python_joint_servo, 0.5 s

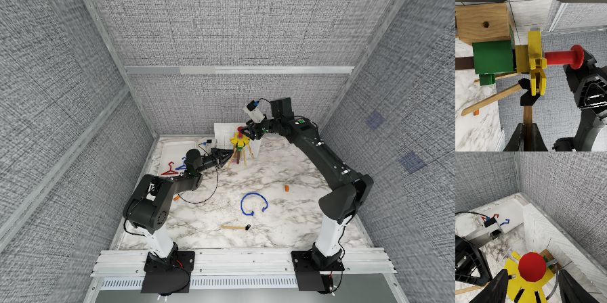R joints 23 113 119 -39 -28 -18, 469 -14 334, 50 72 -48, 83 -56 2, 54. L joints -18 105 50 60 48 -90, 402 46 237, 41 -91 8, -10 4 99, 10. Camera -57 67 796, 64 0 -77, 0 -100 0
right.servo_j([0.404, 1.965, 2.073, -0.684, -0.485, -0.310])
right.gripper.move(0.054)
left.servo_j([-0.307, 1.825, 0.870, 1.056, 0.839, -1.572])
left.gripper.move(0.010)

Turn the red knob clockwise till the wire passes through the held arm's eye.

right.servo_j([0.421, 2.009, 2.073, -0.645, -0.471, -0.288])
right.gripper.move(0.055)
left.gripper.move(0.000)
